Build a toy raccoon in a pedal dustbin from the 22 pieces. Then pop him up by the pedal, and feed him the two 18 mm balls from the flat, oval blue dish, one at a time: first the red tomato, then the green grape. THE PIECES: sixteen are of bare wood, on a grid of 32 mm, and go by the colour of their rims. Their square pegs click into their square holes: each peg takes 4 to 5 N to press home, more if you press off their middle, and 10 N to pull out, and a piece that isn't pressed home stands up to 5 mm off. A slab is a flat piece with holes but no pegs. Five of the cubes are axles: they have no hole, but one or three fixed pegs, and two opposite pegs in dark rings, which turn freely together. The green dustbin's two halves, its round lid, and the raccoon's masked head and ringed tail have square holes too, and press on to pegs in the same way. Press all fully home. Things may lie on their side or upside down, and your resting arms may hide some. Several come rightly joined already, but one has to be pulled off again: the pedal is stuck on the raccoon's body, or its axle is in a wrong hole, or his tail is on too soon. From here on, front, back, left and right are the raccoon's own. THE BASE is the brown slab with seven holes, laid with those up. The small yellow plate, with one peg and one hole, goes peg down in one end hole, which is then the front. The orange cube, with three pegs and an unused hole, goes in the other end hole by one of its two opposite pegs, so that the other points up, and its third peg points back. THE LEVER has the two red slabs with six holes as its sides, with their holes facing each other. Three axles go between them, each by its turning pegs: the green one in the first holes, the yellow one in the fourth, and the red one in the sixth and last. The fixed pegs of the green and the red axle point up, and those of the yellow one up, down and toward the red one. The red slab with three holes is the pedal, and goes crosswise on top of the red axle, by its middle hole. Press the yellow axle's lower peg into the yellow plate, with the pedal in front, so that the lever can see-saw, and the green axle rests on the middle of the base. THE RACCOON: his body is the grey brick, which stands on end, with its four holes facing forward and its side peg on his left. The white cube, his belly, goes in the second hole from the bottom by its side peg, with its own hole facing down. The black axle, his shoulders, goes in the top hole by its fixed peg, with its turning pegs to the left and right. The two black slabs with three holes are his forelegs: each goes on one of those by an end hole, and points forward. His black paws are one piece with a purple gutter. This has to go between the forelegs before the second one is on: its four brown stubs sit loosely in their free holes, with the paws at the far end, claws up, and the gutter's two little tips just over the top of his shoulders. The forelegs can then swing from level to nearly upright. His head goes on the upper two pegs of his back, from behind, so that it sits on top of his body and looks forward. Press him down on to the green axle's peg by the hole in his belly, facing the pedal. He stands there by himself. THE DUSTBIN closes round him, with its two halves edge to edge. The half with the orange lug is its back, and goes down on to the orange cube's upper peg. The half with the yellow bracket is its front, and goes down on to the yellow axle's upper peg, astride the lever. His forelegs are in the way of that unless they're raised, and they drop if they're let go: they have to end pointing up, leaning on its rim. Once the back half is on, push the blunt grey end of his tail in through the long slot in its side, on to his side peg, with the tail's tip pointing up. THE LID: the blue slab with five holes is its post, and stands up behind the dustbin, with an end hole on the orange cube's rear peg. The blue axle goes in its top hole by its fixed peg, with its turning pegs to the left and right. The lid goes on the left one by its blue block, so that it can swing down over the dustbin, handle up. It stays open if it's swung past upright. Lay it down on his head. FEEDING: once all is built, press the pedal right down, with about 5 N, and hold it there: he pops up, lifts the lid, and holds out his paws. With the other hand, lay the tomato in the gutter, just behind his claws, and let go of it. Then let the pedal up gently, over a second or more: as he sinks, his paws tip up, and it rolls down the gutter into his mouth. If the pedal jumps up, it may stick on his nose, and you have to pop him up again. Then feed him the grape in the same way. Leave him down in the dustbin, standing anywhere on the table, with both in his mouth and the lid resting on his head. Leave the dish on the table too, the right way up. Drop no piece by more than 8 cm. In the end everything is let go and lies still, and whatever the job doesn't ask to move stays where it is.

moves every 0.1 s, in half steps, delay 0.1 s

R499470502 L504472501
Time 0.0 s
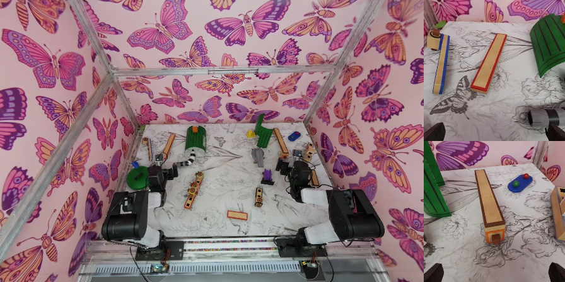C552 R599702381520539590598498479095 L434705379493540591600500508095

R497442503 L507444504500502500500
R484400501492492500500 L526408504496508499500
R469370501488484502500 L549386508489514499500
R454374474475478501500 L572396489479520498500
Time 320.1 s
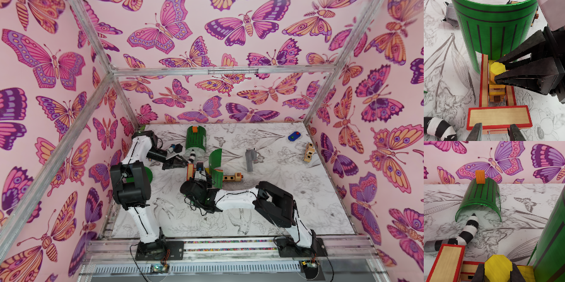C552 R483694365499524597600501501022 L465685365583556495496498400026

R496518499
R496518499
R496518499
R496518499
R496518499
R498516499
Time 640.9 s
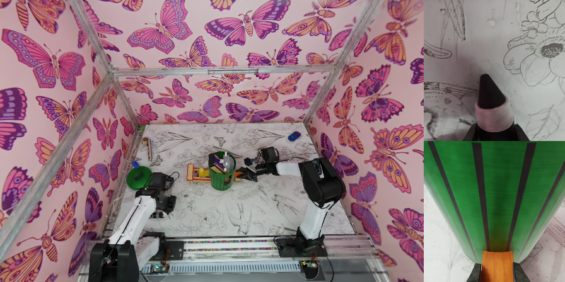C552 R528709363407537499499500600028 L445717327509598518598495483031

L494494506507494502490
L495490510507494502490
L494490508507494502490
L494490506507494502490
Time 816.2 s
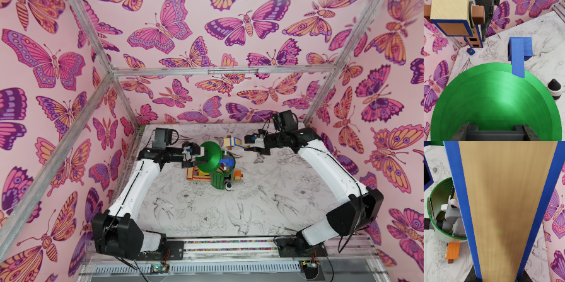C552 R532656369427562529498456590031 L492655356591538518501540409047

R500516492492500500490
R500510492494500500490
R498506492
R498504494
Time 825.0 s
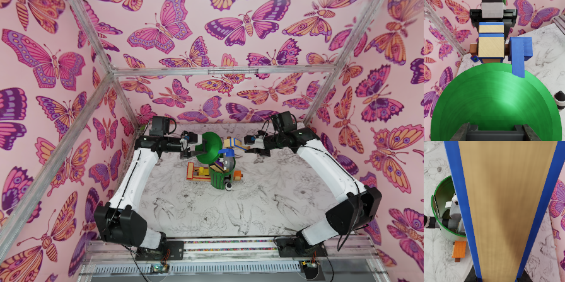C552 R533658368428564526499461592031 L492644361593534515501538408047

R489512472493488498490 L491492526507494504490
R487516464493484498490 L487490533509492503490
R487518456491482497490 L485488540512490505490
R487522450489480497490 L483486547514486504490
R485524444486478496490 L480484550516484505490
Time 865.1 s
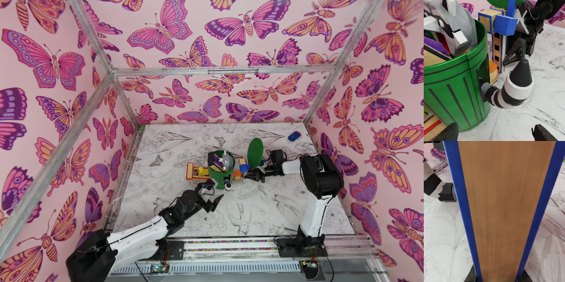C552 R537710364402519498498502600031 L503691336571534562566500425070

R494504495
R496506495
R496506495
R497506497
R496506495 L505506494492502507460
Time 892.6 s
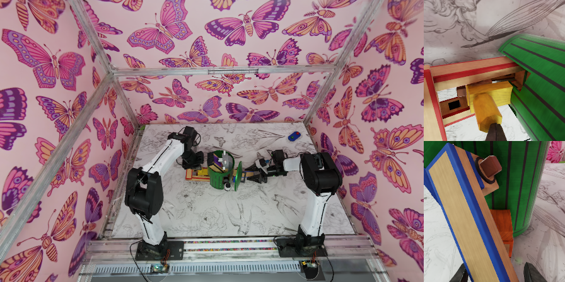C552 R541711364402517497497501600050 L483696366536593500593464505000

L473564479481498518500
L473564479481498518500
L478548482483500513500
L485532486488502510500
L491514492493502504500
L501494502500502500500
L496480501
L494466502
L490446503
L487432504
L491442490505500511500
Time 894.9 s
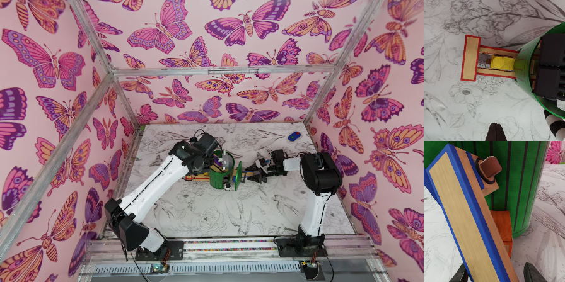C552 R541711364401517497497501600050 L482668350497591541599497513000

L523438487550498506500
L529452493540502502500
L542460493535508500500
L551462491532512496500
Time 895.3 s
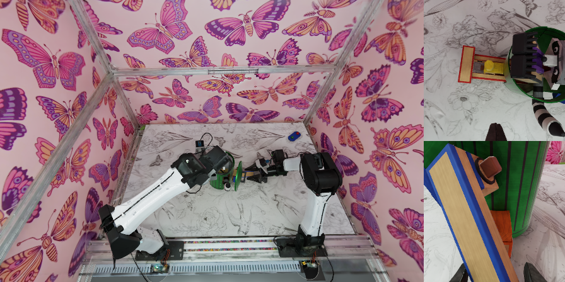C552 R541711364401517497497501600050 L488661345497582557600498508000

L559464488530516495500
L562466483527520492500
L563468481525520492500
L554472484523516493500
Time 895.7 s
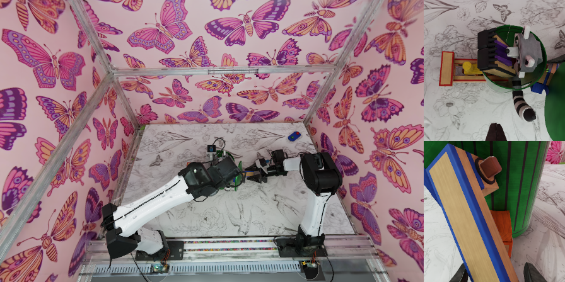C552 R541711364401517497497501600050 L500659339507577564600496495000

L555472481523518493500
L555474481522518495500
L543478489520514496500
L540482494520512496500
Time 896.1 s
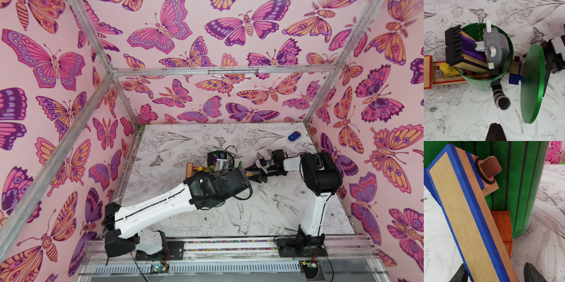C552 R541711364401517497497501600050 L508658334516573566598493483000

L535484498517510495500
L534486496518510497500
L534488500515510495500
L528492508516506497500
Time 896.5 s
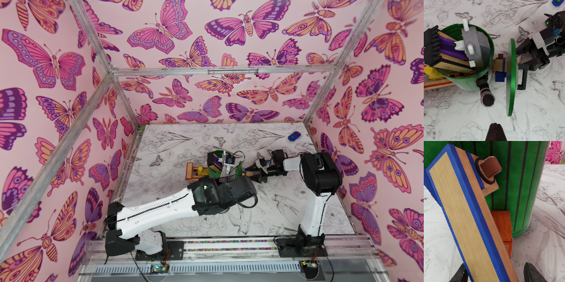C552 R541711364401517497497501600050 L515658330524570567596492474000

L523494514514504498500
L521492514513504496500
L517490514513502496500
L513490515511502496500
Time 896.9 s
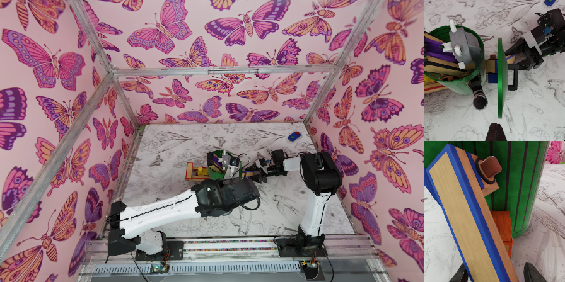C552 R541711364401517497497501600050 L518659330527569567595492470000

L513490517511500496500
L512494519511500496500
L510494518510500497500
L505492517510498497500
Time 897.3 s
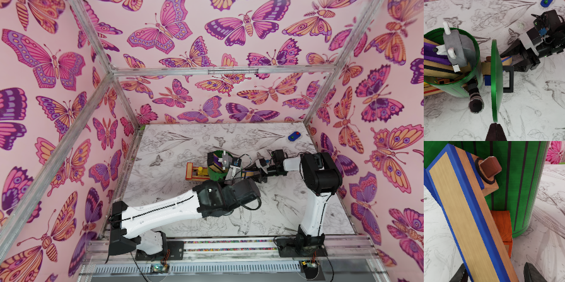C552 R541711364401517497497501600050 L520660330528568568595492468000

L504486513510498497500
L502486514508498498500
L502488514508498498500
L502488514508498498500
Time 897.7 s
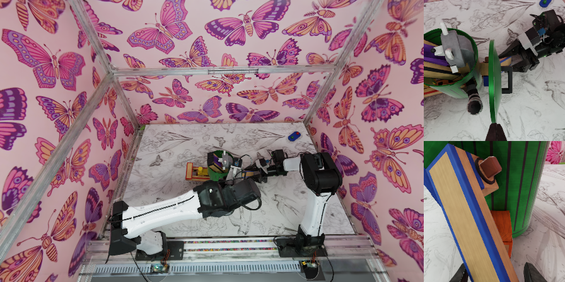C552 R541711364401517497497501600050 L521660330529568568594492468000

L502488512508498498500
L500488513508498498500
L500488513508498498500
L500488513508498498500
L500488513508498498500
L500488513508496498500
L500488513508496498500
L497490511506496498500
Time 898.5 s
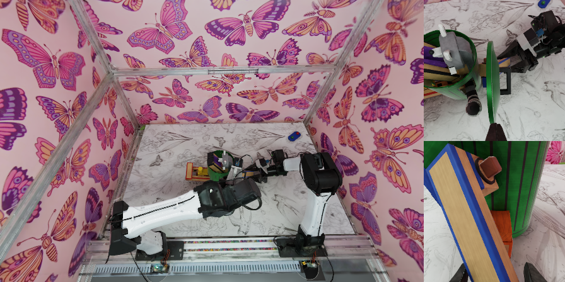C552 R541711364401517497497501600050 L521660331530567568594492467000

L497490509506496498500
L497492509504496501500
L495492510504496501500
L495492510504496501500
L495490510504496499500
L495490510504496499500
L495492510504496499500
L497490509504496499500
L497490509504496499500
L497490509504496499500
L497490509506496498500
L497490509504496499534
L496492507504496499534
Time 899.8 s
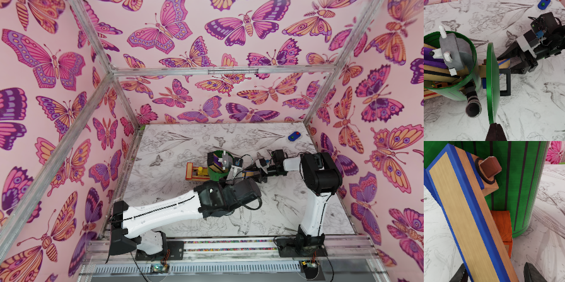C552 R541711364401517497497501600050 L521660331530567569594492467006

L496492507504498499522
L496492507
L496492507
L496492507
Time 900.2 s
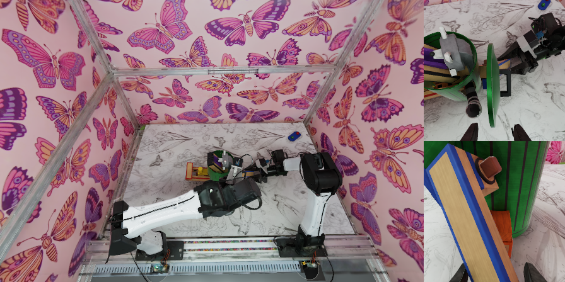C552 R541711364401517497497501600050 L521660331530566569594492467033

L496496514
L498498520503496495500
L499502523500498494500
L501502523500498492500
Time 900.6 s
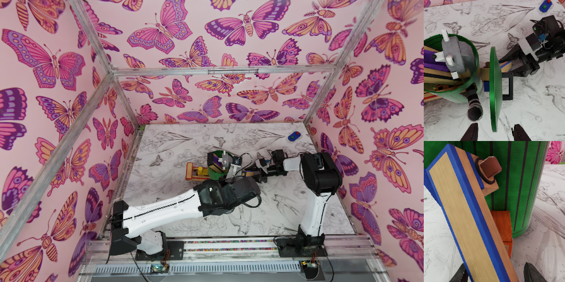C552 R541711364401517497497501600050 L521660333529566570595492469033

L502500514500500492500
L507500508500502494500
L510502505498504494500
L508500506498504494500
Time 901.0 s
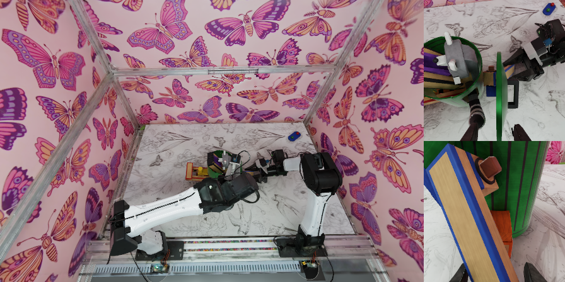C552 R541711364401517497497501600050 L521661336529565570595491470033

L509504508
L509508508
L510506505
L509504501
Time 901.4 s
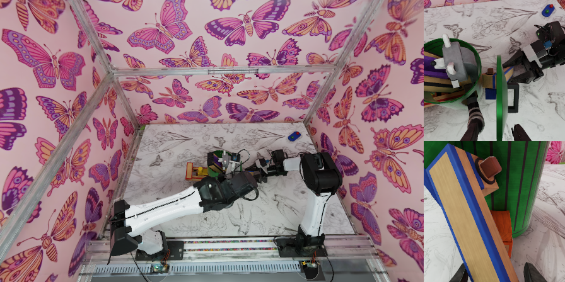C552 R541711364401517497497501600050 L521662338529565570595490470033

L508502500
L506504498
L506504498
L506504498
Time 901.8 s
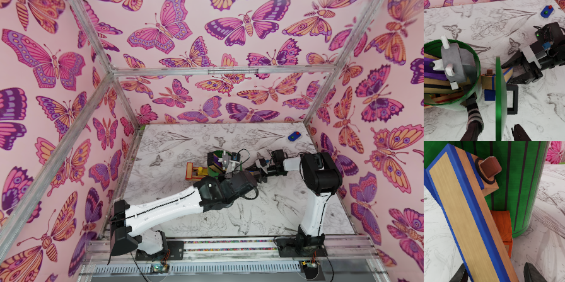C552 R541711364401517497497501600050 L521662338530564570595489469033

L506504498
L506504498
L506504498
L506504498
L504504499
L502504499
L502504499
hold
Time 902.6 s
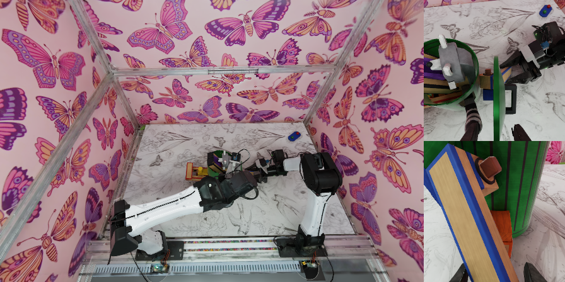C552 R541711364401517497497501600050 L522662338531565570594488469033

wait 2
L504508505
L505512509
L505512509
L507510508
L509508510
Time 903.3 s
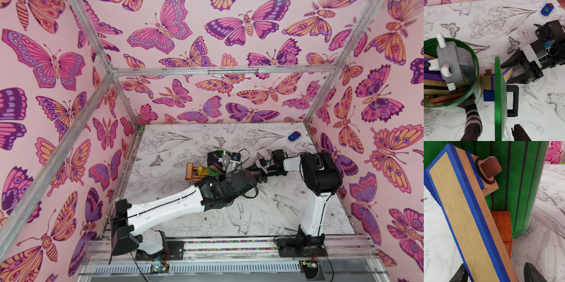C552 R541711364401517497497501600050 L522663339531565569594489469033

L507508510
L507510510
L507512510
L507508508
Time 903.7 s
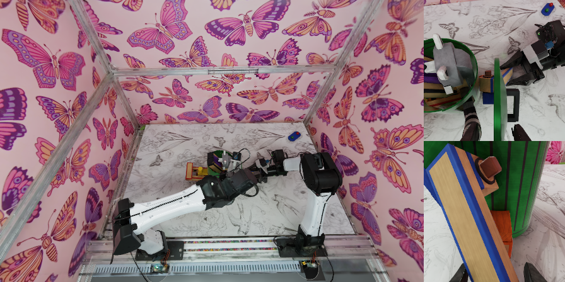C552 R541711364401517497497501600050 L523665341531565569594488469033

L506506505
L504502501
L502500501
hold
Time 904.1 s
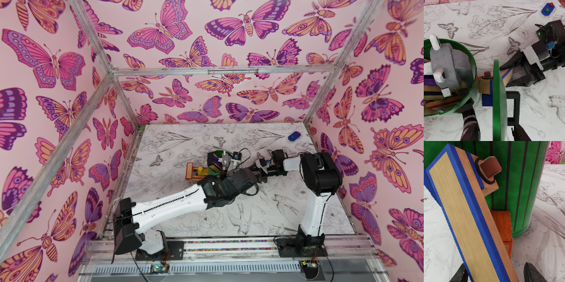C552 R541711364401517497497501600050 L524666341531565569594488469033

hold
L502500499500500500492
L502500499500500500492
L502500499500500500484
L500500500500500500484
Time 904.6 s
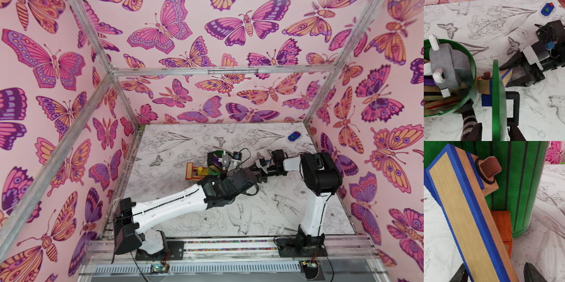C552 R541711364401517497497501600050 L524666341531565569594488469024

L500500500500500500487
L500500500500500500491
L500500500500500500492
L498500501501498502493
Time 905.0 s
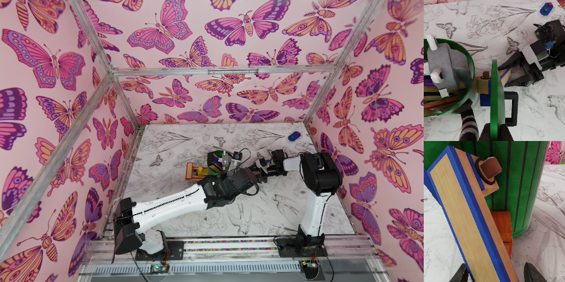C552 R541711364401516497497501600050 L524666341532565569594488468009

L498500501501498502495
hold
hold
hold
hold
hold
hold
hold
hold
L496498501
L496498501
L496498501
hold
L496498501
L496498501
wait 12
R500500500500500500520
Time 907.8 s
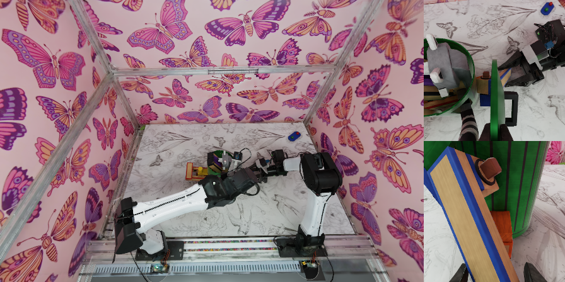C552 R541711364401516497497501600050 L524666341531565569594488469009

R500500500500500500520
R500500500500500500511
hold
hold
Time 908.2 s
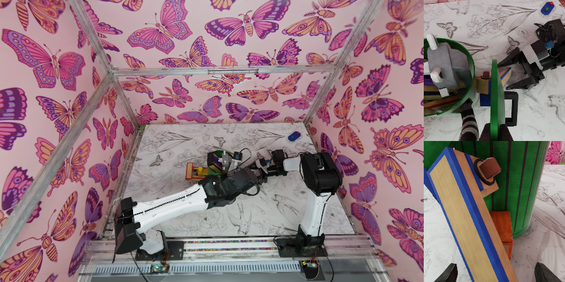C552 R541711364401516497497501600070 L524666341531566569594488469009

hold
R506498505500502500500
R511498507502504499500
R521496513502508499500
R528494517502510499500
R534490521504512499500
R535484525506512500500
R537482526506512500500
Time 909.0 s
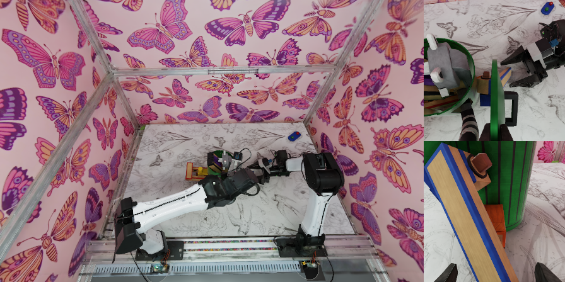C552 R545711366401517502502502600070 L524666341531566569594488469009

R537482524506512500500
R527484519506510498500
R522484516506508500500
R519484513506506498500
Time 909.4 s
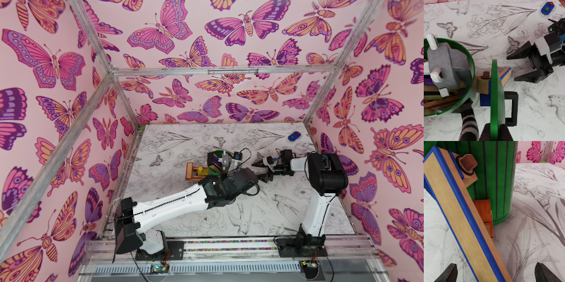C552 R550710369402517508508500600070 L524666341531566569594488469009

R521488514504506499500
R519488513504506499500
R519486515504506499500
R517484516504506499500
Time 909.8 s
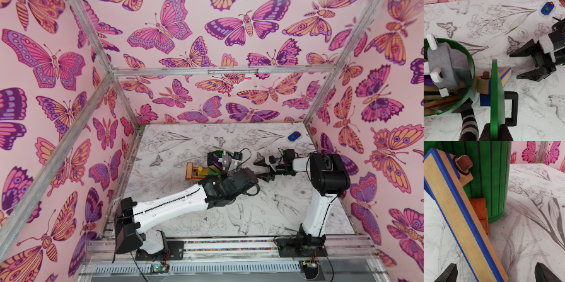C552 R552710370402517510510499599070 L524666341531566569594488469009

R519484515506506498500
R514484512506506498500
R509486510
R504490507
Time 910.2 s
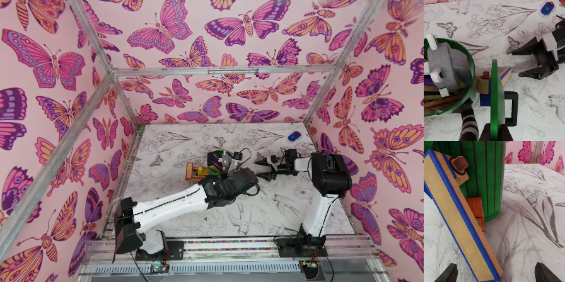C552 R554709371402517513513499599070 L524666341531566569594488469009

R504492507
R504494507
R504494505
R504494505
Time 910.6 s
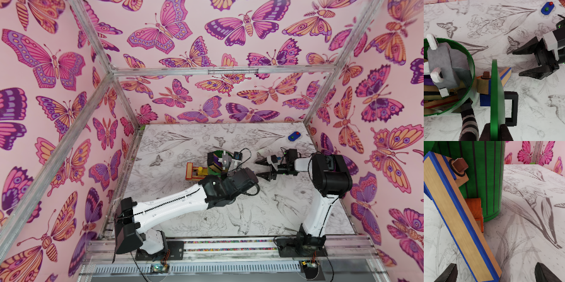C552 R554709371402516513513498599070 L524666341531566569594488469009

R504494505
R504494505
R504494505
R504494505
R504494505
R504494505
R504494505
R504494505
R504494505
R504494505
R504494505
R504494505
R504494505
R504494505
R503496503
R503498503
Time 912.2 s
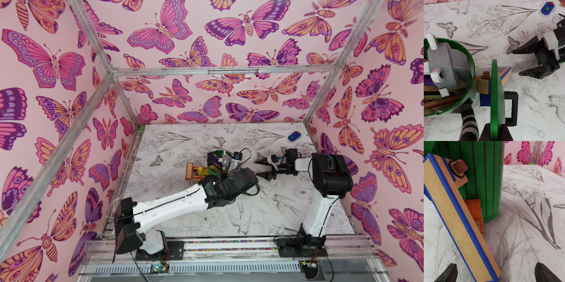C552 R554708372402516514513498599070 L524666341531566569594488469009

R503498503
R503498503
R504496511495504491492
R503496518489508485492
R509490529482516474495
R514486540478522469500
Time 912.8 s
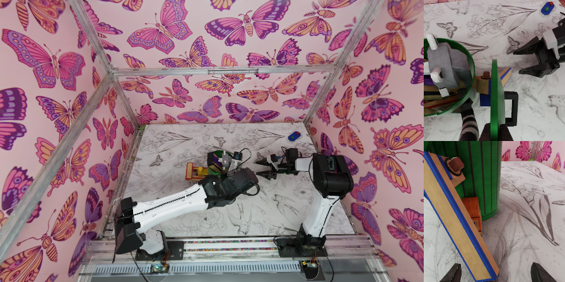C552 R555708372403520515516500599063 L524666341531566569594488469009

R520482546475530466500 L503500497
R525482549472534464500 L506500494
R529482548471540467500 L512498490500496500492
R531480547471542467500 L517496488499492502492
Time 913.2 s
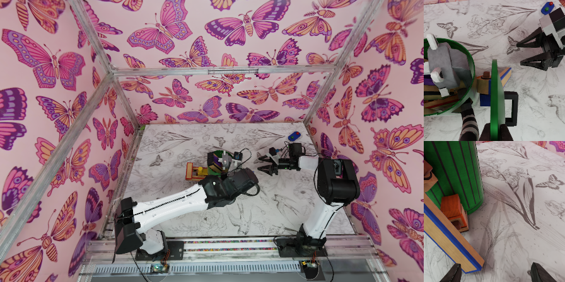C552 R558705378411537525529507595063 L524666341531565569594489469009

R534476544472546471500 L528496487497486503492
R536472543475548472500 L536500489496482501492
R538466541478550475500 L543506485494478502492
R539462540480552477500 L547508482492476500492
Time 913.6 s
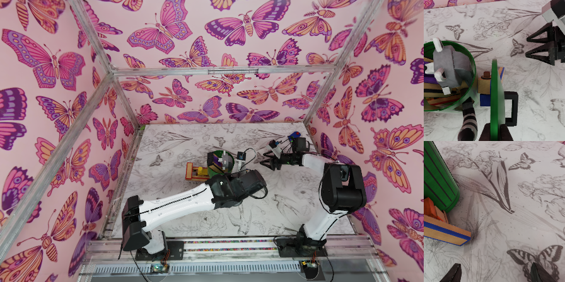C552 R564702383424553537550513586063 L526663340523565572597493476009

R540458536482554482500 L549508481491476499492
R542454533483556484500 L551512476489478497492
R537454526483556491500 L551516474487480498492
R532454524484556495500 L550520472487480498492
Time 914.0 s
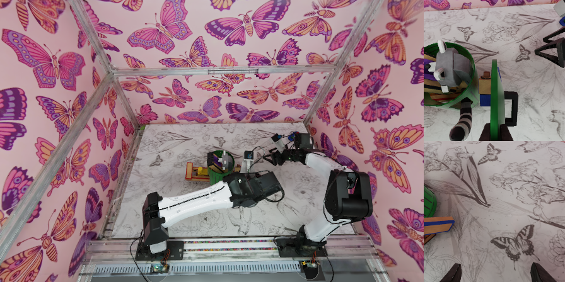C552 R570696386439563548571515569063 L531661340511564576599497489009

R521458514482556503500 L544526474487482498492
R512462507481554508500 L538530474485484498492
R502470501479552515500 L530532474485490498492
R496476495479550519500 L528532475487492498492
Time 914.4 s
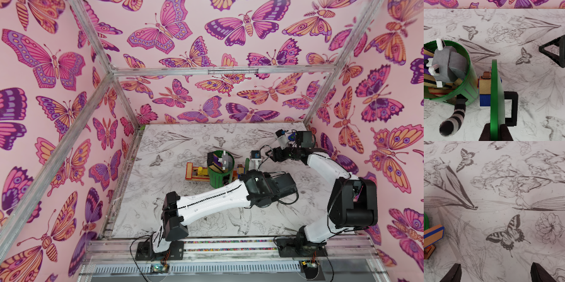C552 R573692387452568555585522547063 L536659340503565576600497499009

R488488489476548524500 L523534474487498498492
R484496482474546525500 L526534475486500496492
R480504477473544527500 L527534477486502496492
R478506475473544527500 L529534479488502495492
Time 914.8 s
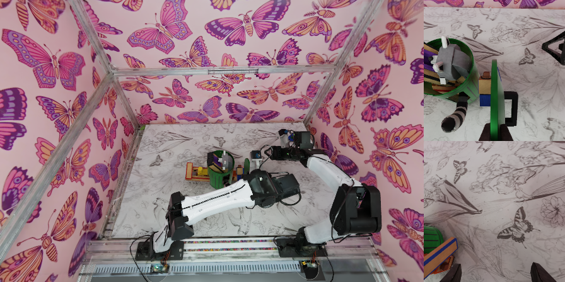C552 R571689384456570557590537524063 L535659339500565576600498502009

R478504475473544529500 L532534480488504493492
R476504476473544529500 L532534480488504493492
R478504475473544529500 L532534480488504495492
R478504475473544529500 L532534480488504495492
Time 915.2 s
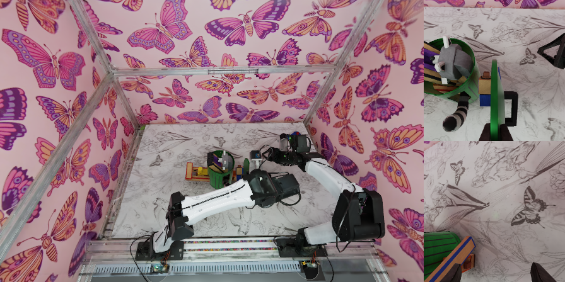C552 R567691379457572554586551500063 L535659339499565576600498502009

R480506475473544529500 L532536480488504495492
R480506475475544527500 L532536480488504493492
R480506475475544527500 L532534480488504493492
R482506474475544527500 L533536479488504493492
